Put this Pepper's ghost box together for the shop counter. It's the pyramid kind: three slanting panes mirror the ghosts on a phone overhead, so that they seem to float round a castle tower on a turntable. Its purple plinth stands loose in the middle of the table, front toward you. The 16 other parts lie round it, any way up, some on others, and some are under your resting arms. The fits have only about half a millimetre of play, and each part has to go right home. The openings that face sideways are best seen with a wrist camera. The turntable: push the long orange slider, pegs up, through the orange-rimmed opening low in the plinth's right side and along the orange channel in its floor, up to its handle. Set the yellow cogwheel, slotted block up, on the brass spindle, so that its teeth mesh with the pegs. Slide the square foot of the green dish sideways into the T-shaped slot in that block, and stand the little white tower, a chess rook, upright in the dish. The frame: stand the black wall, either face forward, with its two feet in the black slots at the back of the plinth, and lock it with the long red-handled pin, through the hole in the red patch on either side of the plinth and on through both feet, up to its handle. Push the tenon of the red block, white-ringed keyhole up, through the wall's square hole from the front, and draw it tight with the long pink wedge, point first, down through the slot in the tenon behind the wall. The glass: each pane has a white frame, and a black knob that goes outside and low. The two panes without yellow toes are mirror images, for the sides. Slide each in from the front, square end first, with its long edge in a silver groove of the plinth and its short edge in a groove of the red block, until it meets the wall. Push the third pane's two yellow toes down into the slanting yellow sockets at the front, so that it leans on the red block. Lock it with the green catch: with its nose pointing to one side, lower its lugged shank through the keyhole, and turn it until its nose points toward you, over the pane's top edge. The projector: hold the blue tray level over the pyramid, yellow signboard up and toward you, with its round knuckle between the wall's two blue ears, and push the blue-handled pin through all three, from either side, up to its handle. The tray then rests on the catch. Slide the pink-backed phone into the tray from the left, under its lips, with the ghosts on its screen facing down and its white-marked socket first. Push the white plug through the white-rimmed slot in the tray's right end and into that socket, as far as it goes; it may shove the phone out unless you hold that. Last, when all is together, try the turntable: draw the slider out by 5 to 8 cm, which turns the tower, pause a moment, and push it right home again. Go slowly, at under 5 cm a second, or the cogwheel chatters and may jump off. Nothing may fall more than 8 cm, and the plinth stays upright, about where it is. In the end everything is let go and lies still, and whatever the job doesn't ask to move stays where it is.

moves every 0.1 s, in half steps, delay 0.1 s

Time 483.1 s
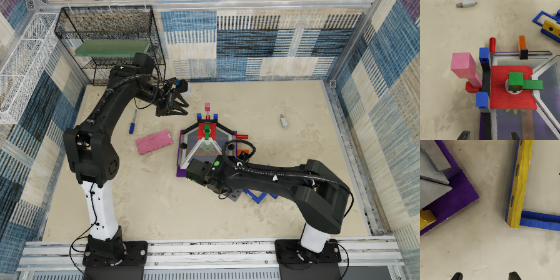C559 R517707331523592531582499442033 L479671385578563504498508400027

R537478493534524471500
R535474495534522473500
R532476501526514476500
R530478504518508479500
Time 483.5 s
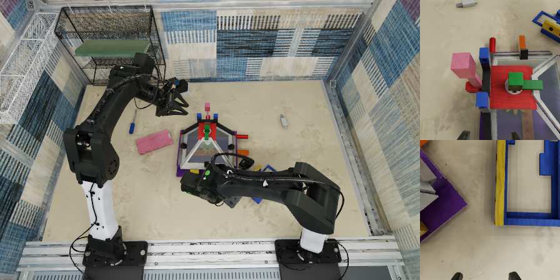C559 R518706328534585539574502432033 L479671385578563504498508400027

R528480506512504481500
R524482506507500483500
R522484504505498482500
R522486504505496482500
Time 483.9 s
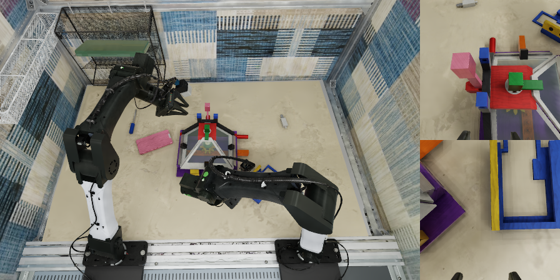C559 R519705329537583542571504430033 L479671385578563504498508400027

R518488501503496484500
R514492499503498488500
R508494499501498492500
R506498498
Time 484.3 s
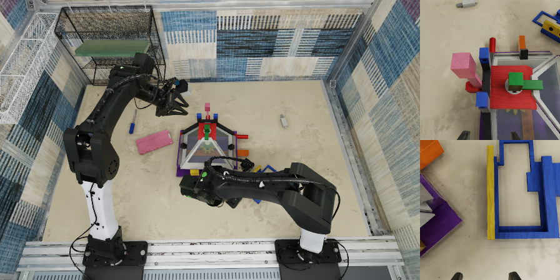C559 R521704329541580544572501430033 L479671385578563504498508400027

hold
hold
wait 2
R511524515
R520544526
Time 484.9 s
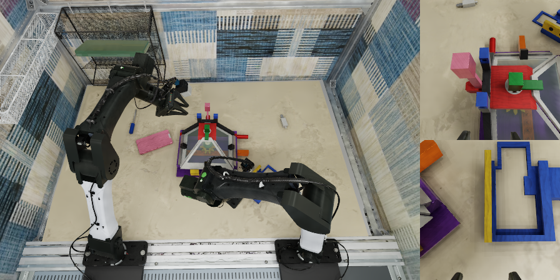C559 R522703329542579544572500431033 L479671385578563504498508400027

R522546528
R520546530
R512542529
R512544525
